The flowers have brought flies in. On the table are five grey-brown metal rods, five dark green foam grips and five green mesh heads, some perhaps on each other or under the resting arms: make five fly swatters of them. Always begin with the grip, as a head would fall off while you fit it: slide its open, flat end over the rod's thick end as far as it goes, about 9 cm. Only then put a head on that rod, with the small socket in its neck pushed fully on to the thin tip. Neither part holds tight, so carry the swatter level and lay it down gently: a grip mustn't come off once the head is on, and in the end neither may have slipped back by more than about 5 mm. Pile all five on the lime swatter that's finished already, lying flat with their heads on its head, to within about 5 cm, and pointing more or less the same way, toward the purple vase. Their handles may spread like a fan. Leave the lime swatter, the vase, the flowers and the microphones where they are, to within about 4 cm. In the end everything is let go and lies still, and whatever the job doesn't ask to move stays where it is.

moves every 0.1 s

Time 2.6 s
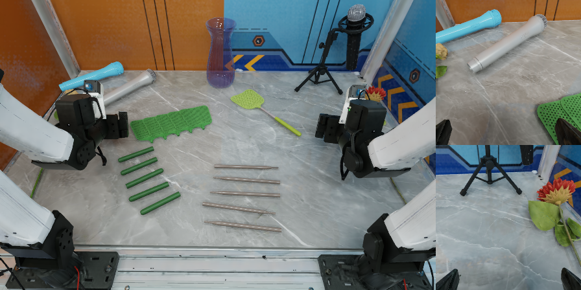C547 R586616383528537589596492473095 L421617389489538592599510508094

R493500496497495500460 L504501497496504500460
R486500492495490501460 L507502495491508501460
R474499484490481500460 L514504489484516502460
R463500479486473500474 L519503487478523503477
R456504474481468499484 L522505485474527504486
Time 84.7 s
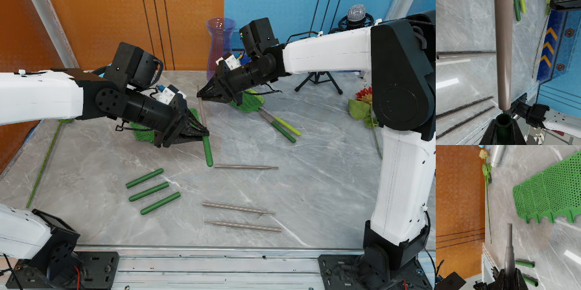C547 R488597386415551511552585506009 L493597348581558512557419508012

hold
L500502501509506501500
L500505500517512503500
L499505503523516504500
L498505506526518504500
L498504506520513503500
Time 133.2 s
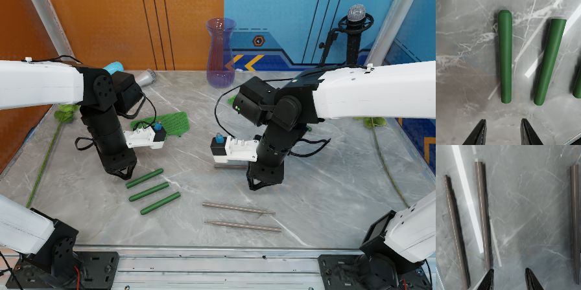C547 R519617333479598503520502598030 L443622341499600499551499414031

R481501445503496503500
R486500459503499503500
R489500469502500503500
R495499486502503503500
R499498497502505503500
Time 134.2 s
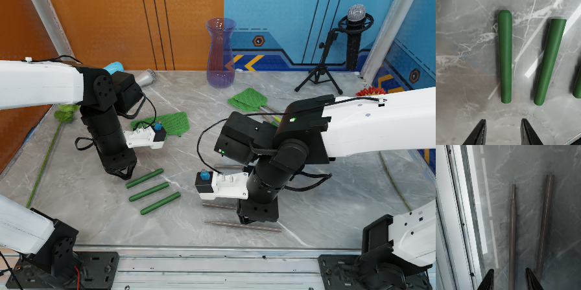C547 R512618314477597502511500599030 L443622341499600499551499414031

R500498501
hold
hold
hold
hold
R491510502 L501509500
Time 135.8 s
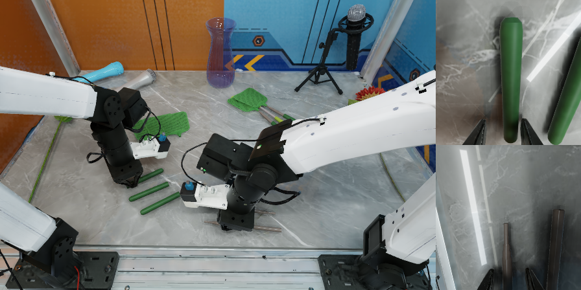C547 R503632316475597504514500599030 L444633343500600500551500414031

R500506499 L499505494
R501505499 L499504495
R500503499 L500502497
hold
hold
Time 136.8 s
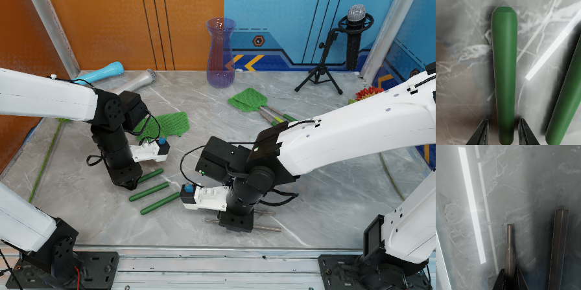C547 R503633316477597504514499599009 L444634342499600499552499414026

R500500500500499500492 L500500500500500500492
R500500500500499500492 L500500500500500500492
R500500500500500500492 L500500500500500500492
L500500500500500500492
L500500500500500500493
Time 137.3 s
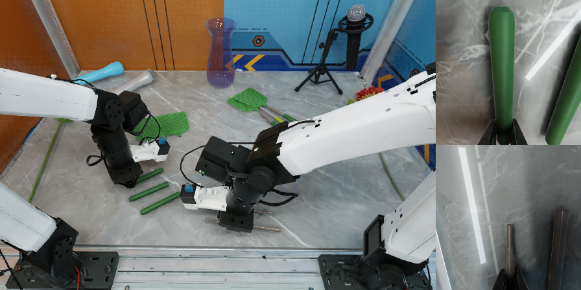C547 R503633316477597504514499599009 L444634342499600499552499414013

L500500500500500500494
L500500500500500500495
L500500500500500500495
L500500500500500500506
hold
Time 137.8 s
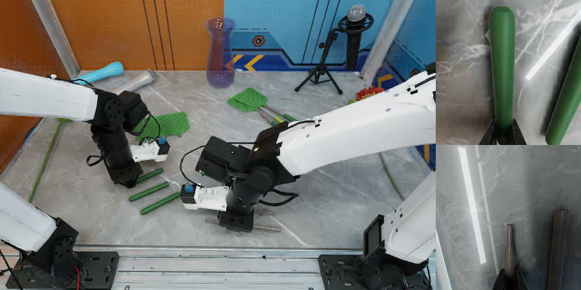C547 R503633316477597504514499599009 L444634342499600499552499415012

hold
hold
R500487500 L500487500
R500474500500499500492 L501474500
R497458502506491499492 L514455508493494495500
R492444505512483499492 L527440517488488490500
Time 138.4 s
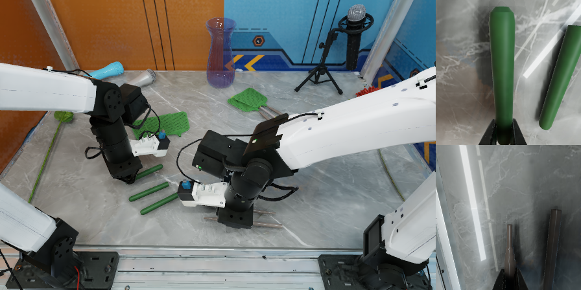C547 R502627316478597504511498599009 L446627344501600497553497416012

R492449507518475500492 L541445524483481485500
R495462509521471499492 L545460517476477482500
R499475510523469499492 L546471510471475479500
R497477511524468500492 L548471511472474476500
R491473513525467505492 L551466515475473473500
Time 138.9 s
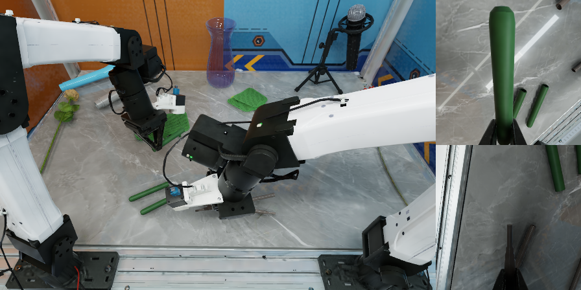C547 R499616318474595517476476594009 L464614356526594478569466436012

R487471514525466509492 L553463517477473471500
R486472514525466512492 L555462520478473470500
R486474513524466513492 L556462522480473469500
R484473512523466516492 L555463524482474468500
R481471513521466518492 L554462526486475468500
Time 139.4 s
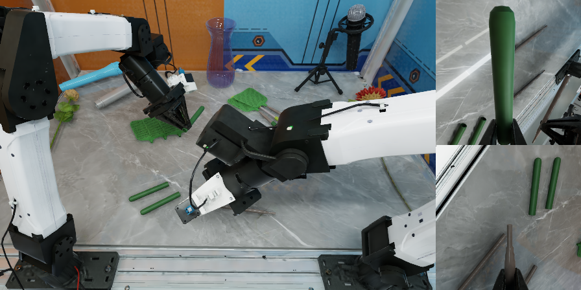C547 R496610321455585526446451568009 L483604364561574473568433471012

R480469512519465521492 L549468520490479471500
R478468509518464523492 L544475512493483476500
R478467506516463525492 L529481497496490483500
R477466503514462526492 L517477492501494487500
R477465501512463526492 L507473491504497490500
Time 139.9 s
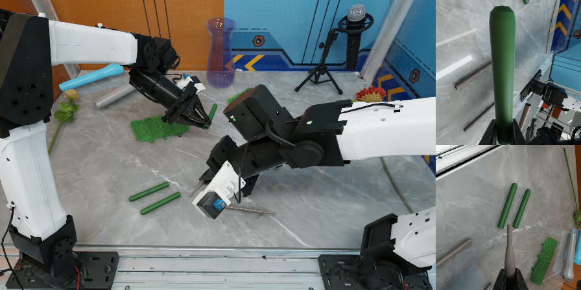C547 R491605327430569515439430537009 L494603364577559478559420490012

R479466499511465526492 L503475490505498492500
R482472495508470522492 L502480494504500493500
R486478494506474519492 L502483497503500494500
R490483493504482514492 L503484500503500494500
R494484494503488511492 L503485500503501495500
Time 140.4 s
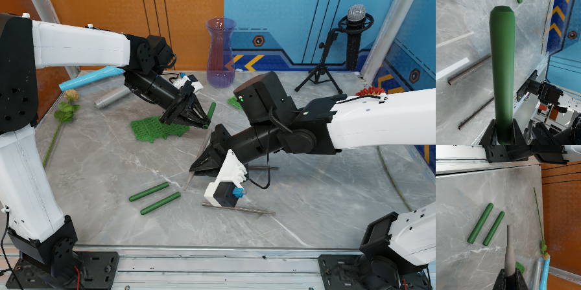C547 R487600328416555498446418517009 L493601362579558479557419491012

R496486495503492508492 L503485500503501495500
R498489498502495506492 L503484500503501495500
R499490500502497505492 L502485500503501496500
R499491501501498504492 L502488501503501497500
R499493500501499503492 L501493501502500498500
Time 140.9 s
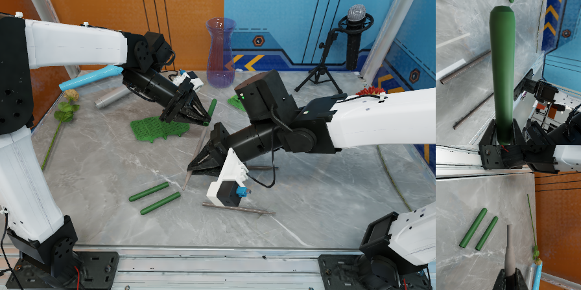C547 R486598327414550493449415513009 L494598361581555480554417490012

R499494500 L501497502
R500496500 L501498502
R500497500 L501499502
R501497500
R501497500
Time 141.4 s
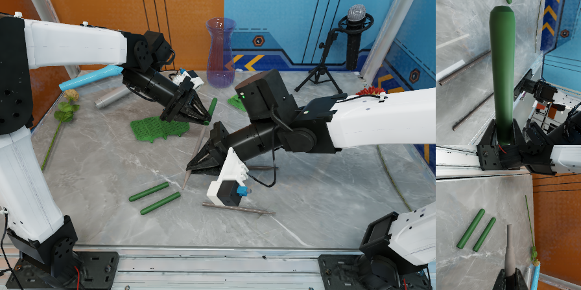C547 R486597327413549493450414512009 L494598361581555480554416489012

R501498500
hold
hold
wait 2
L497501501492494502500
L496502501484489503500
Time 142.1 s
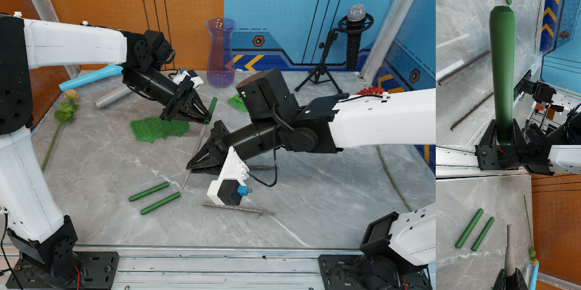C547 R486596327413549493451414512009 L494597362581555480554416490012

L495502497477485505500
L495503493474483505500
L495503492480487504500
L494505491486491503500
L495507492491495502500
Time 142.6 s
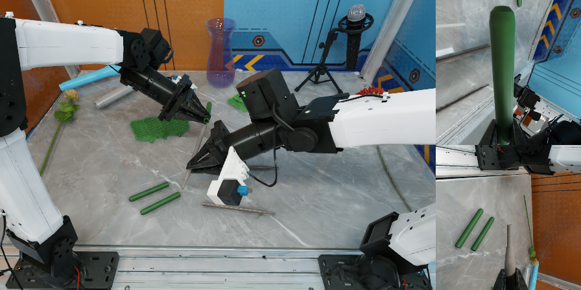C547 R486596327413549493451414512009 L494596361582554482557420517012

L495508491494497502500
L495508491495498502500
L496508491496499501500
L496508491497499501500
L496509490497500501500
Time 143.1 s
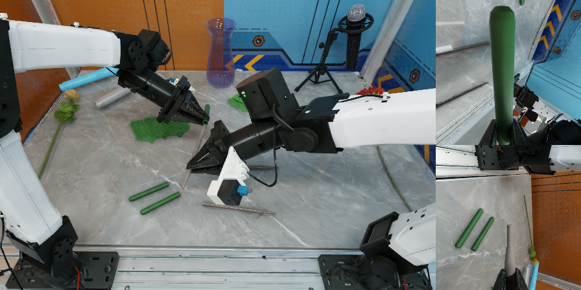C547 R486596327413549493451414512009 L493596359582554482557420520012

L496508491497500501500
L497507493
L498508494497500501500
L498508494497500501500
L498508494497500501500
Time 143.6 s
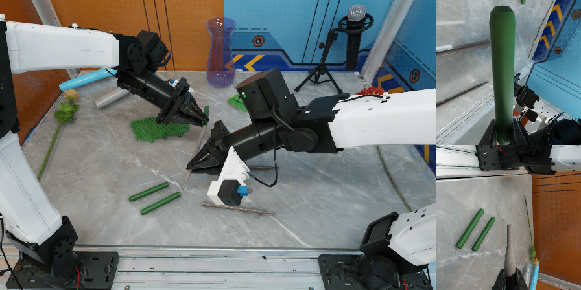C547 R486597326413549493450414512009 L493596358582554482557420520012

L498507495
L498504496
R499499501 L499502498
R499498501 L499501498
R499498501 L499501498
R499498501 L499501498
R499498501 L499501498
R499498501
R499498501
R499499501
R499499501
R499499501
R499499501
R499499501 L503500498
R499499501 L506500497
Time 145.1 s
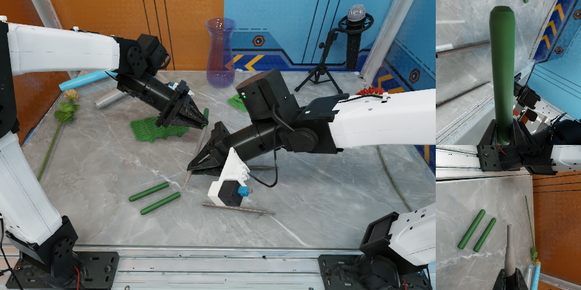C547 R486597326413549493450414512009 L492598358582554481557421521012

R499499501 L508499498
R499498501 L510499499
R499498501 L512498499
L513498499
L513497498505503499500
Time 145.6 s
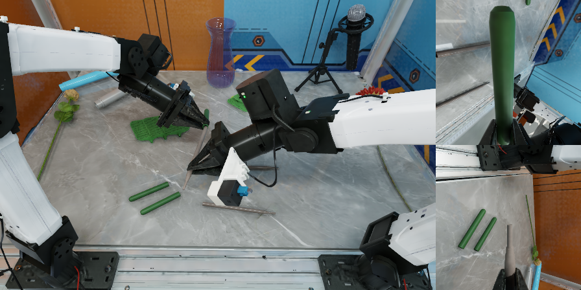C547 R486597326413550493450415513009 L493598358582555482558422523012

R499498501 L512497498508506498500
R499498501 L510496498511508497500
R498498500 L510495498514510496500
R498498500 L509495497515511496500
R499498500 L508496496516511496500
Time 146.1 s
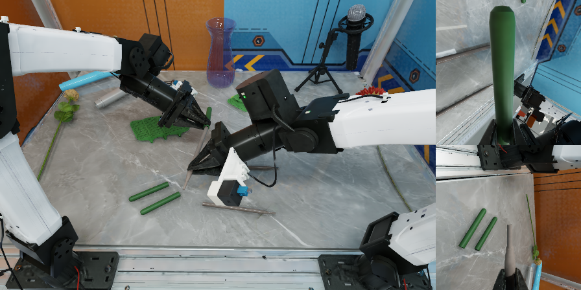C547 R486597326414550494450415513009 L494598358581555482558419512012

R499498500 L504496495515511496500
R499498500 L501497494515511496500
R499498501 L501498495511509497500
R499498501 L502498496507506498500
R499499502 L502499496504504498500
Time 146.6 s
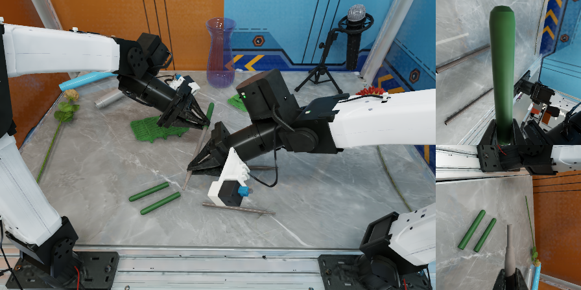C547 R486597326413549492450414513009 L493597357582555483556417496012

R499499502 L502499496502503499500
R499499502 L503500497
R499499502 L503500497
L503500497
L503500497
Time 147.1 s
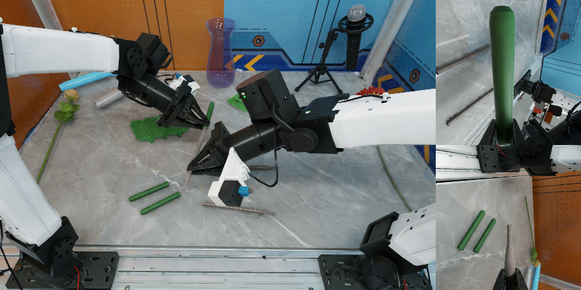C547 R486597326413549492450414513009 L493597357582555483555417494012

L503500498
L503500498
L503500498
L503500498
L502500498
L502500498
L502500498
L502500498
L502500498
L502500498
L502500499
L501500499
L501500498
L501500499
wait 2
L499499501498500500500
L496498503
L496498503
L496499502
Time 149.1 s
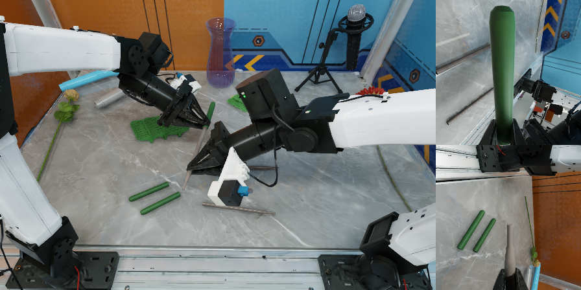C547 R486597326413549492450414513009 L494597357581556482555417493012

L496499501
L496500499
L496500498
L495500496
L495500496
L495500496
L495500496
L495500497
L496499497
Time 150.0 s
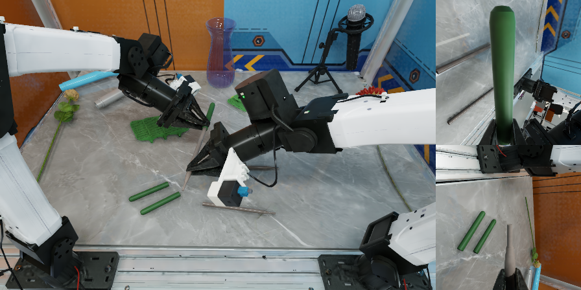C547 R486597326413549492450414513009 L493598357581556482555417493012

L496498497
R501499502 L497498498
R501499503 L498498499
R501500503
R502501503
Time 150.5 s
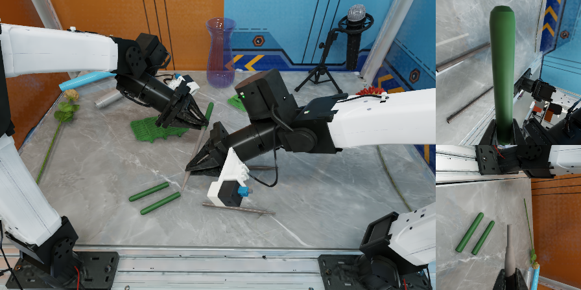C547 R486596325413548491451414512009 L493597356582555482555417494012

R502501502
R502501502
R502501502
R502501502 L501500505502501500500
R502501502 L502500511505504499500
R501501502 L503500514505504499500
R502502502 L504501517504503499500
R502502499 L504503519503502499500
R502502497 L504503521503501500500
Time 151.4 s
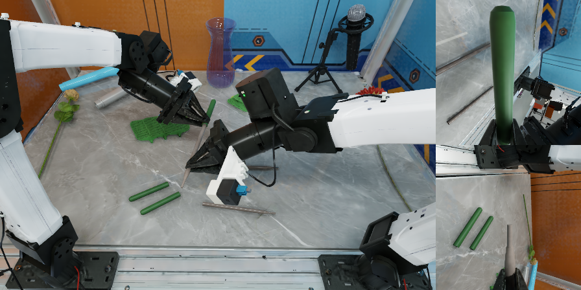C547 R486596327413549494451413511009 L493596358582554479553416492012

R501502496 L503504523504500500500
R501502494498498500492 L503504525505499500500
R501502493497497500492 L502504523506499500500
R501502492497497500492 L501504523507499500500
R500502492497497500492 L500504519508499501500
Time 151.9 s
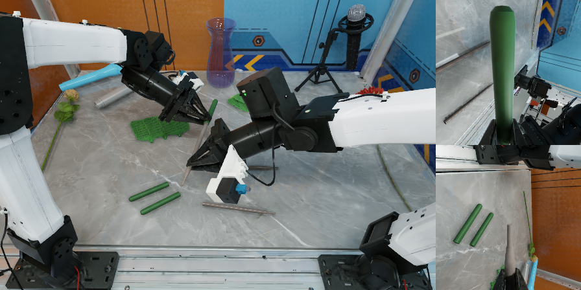C547 R486596328413549496451413511009 L494596359582553476553415495012

R500502492498497500492 L499504515509499501500
R500502493498498499492 L498505512509499501500
R501502494498498499492 L498505509509499501500
R500502495 L498504510510498501500
R500501497 L499502512511498501500
